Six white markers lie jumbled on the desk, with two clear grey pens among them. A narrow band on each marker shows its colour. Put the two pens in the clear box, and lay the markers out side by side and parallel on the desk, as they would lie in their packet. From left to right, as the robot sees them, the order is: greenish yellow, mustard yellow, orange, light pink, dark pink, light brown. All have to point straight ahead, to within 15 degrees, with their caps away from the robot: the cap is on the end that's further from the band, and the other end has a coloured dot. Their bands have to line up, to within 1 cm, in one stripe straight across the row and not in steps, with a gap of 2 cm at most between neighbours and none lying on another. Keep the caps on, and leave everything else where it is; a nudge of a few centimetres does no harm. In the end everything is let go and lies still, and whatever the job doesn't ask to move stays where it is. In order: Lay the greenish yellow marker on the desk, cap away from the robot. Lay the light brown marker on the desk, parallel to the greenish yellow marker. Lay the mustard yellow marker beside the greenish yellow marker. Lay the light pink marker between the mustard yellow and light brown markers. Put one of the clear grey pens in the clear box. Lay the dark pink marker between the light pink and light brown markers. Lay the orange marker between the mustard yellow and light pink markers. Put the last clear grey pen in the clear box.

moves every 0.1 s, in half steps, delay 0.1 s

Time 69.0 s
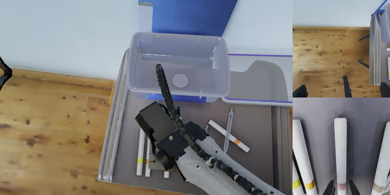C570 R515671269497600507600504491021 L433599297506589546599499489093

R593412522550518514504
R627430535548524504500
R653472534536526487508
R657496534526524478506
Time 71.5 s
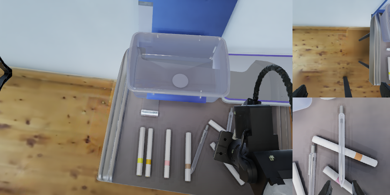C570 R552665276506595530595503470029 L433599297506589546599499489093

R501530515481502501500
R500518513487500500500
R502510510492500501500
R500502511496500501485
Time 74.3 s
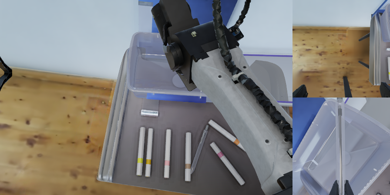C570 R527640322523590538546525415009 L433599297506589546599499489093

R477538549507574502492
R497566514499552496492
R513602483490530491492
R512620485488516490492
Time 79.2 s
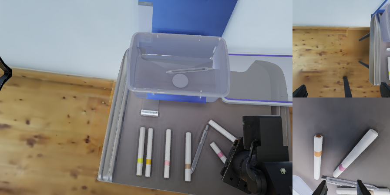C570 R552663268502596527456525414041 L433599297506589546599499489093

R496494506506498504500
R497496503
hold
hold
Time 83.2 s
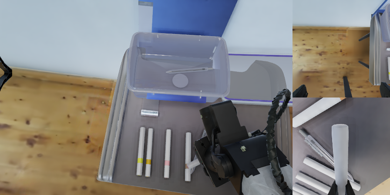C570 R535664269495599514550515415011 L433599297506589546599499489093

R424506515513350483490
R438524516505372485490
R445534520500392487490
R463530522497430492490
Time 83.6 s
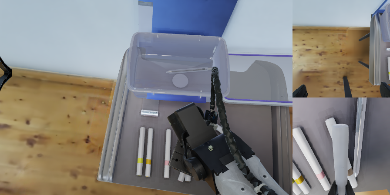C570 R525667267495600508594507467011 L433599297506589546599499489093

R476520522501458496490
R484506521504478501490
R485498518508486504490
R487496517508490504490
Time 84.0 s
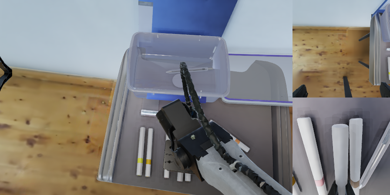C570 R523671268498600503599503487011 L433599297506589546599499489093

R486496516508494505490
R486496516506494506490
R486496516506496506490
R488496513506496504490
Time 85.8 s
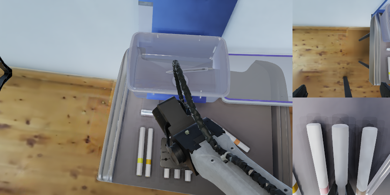C570 R521674270498600502600503492011 L433599297506589546599499489093

R499506498
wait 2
R499504498
R501504497
R501502497499502498514
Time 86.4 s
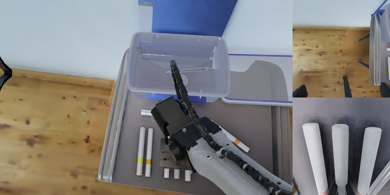C570 R521675270498600501600502492011 L433599297506589546599499489093

R502500499499502498509
R502486499507502502507
R503474501513502506500
R527442509527484509500
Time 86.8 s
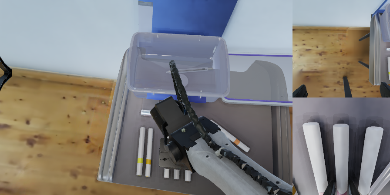C570 R520674270498600501600502492020 L433599297506589546599499489093

R552418515540466511500
R601428525542432498505
R637454531536406483505
R655490529529384468509
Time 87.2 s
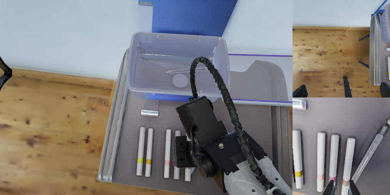C570 R529662275491597522599508506023 L433599297506589546599499489093

R653508528528370464506
R627508528530372472500
R610502534534378477500
R572500527529402485500
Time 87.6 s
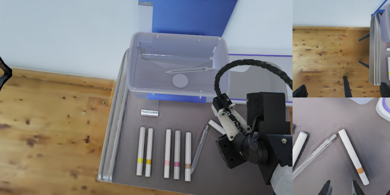C570 R553661279494596528588492546030 L433599297506589546599499489093

R531502516520426491500
R498498511516448496500
R486496509511468500500
R489496506509482501500
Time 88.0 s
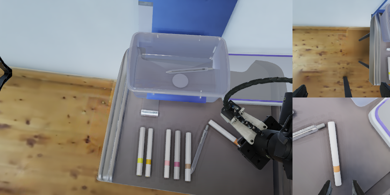C570 R561662281489594533569483570030 L433599297506589546599499489093

R492498503505490502500
R492498503505494502500
R494500500503496503500
hold
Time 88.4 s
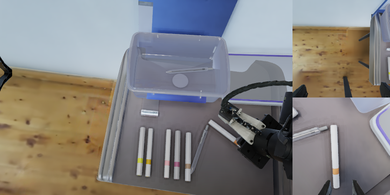C570 R560661282487593534565482574030 L433599297506589546599499489093

R497502497
R499502496
R501502496
hold
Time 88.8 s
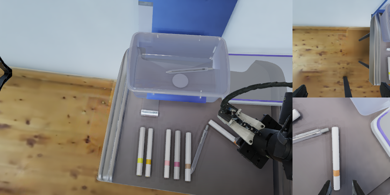C570 R559662282486593535564482574030 L433599297506589546599499489093

hold
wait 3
R503518501491500503500
R503538503483500506500
R503556503474500510500
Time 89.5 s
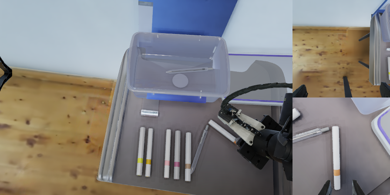C570 R560663282486593533565484574030 L433599297506589546599499489093

R505560507472498510500
R505546513479498506500
R503536514482498504500
R502524510488498502500
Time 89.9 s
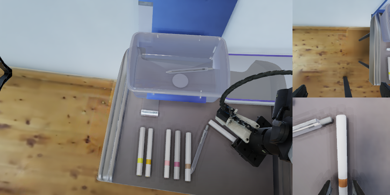C570 R560673281481596518566499575030 L433599297506589546599499489093

R502518510490498502500
R501508508494498500487
R501504508496498499486
R500502506497498499486
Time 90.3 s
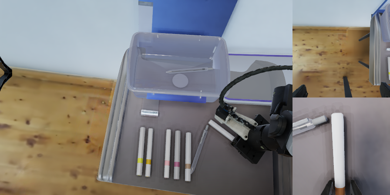C570 R560675282480597515566502575021 L433599297506589546599499489093

R499504503497498499493
R501504502496498499486
R501504502496498499489
R501502502496498499490
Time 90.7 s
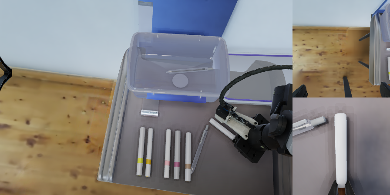C570 R560675282480597515566502575011 L433599297506589546599499489093

R499504498497498499490
R501504496497498499490
R499490496504498499490
R499476496509498497490
R478440491525510497490
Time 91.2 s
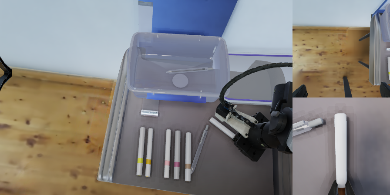C570 R561675283480597515566502575011 L433599297506589546599499489093

R455406487537522497490
R409406478531548504490
R378424474518570515490
R360468459499590526490
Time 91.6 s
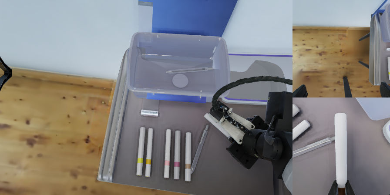C570 R550662281483593533570488570011 L433599297506589546599499489093

R361496452487606535490
R368514454484618533490
R365520462486626533490
R376540470487620522490
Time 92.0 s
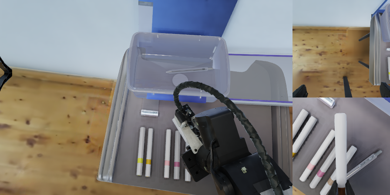C570 R526660273483593532589500546011 L433599297506589546599499489093

R384558480488614513490
R418548502494594506490
R451528522504572505490
R484500533512550509490
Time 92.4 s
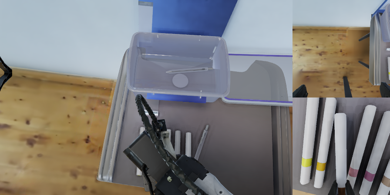C570 R510671265496597522600502509011 L433599297506589546599499489093

R495488532515530507490
R495486527513518506490
R496486523512512504490
R495486521512510504490
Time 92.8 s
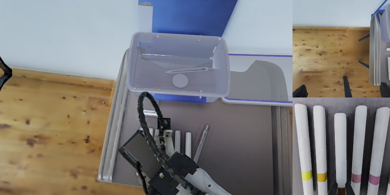C570 R509672266498597524600503495011 L433599297506589546599499489093

R495486521511508502490
R496488518510506503490
R497490514507504502490
R498494507
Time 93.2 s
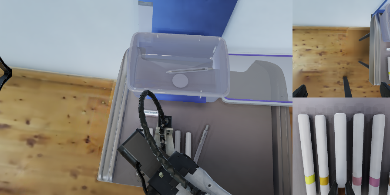C570 R509671268498596527600504491011 L433599297506589546599499489093

R499496503
hold
hold
hold
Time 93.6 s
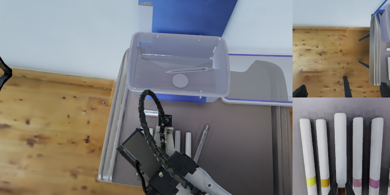C570 R509671269499596528599504490011 L433599297506589546599499489093

R499498496
R497498491
R497508491497498499490
R498520488494498496490
R500524489492500495490
R502528489491500493490
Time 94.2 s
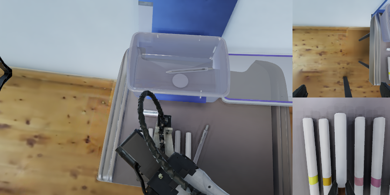C570 R508671269498596528599505491011 L433599297506589546599499489093

R503524490491500493490
R499516492494498496490
R500512494495498498490
R502510493
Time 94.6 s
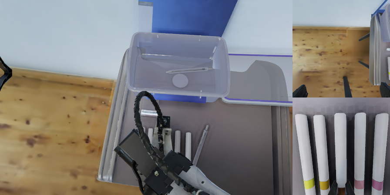C570 R508673268500596526599502490011 L433599297506589546599499489093

R501512491495498498490
R501512491495498498490
R502510493495498498514
R500506494497498499510
R501490496503500503507
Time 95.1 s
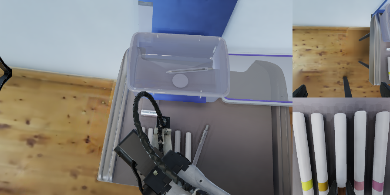C570 R509674268501597526599501490017 L433599297506589546599499489093

R501476496507500508500
R525444506519508517500
R554420514530516525500
R603432524528532518505
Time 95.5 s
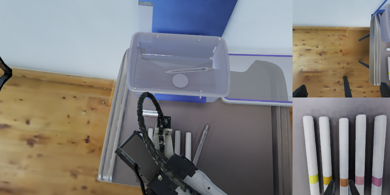C570 R509669268496595531599508490020 L433599297506589546599499489093

R639458537518542508505
R641492532506540498509
R628510519497532492506
R578512504496516495500
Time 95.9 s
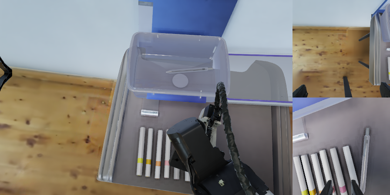C570 R529660276498590544592518467028 L433599297506589546599499489093

R539508496
R514508491
R505506490
R505506490
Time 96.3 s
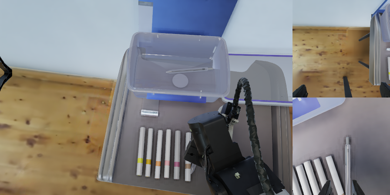C570 R535661277502590543591516462029 L433599297506589546599499489093

R505506492
R505506492
R504504494
hold
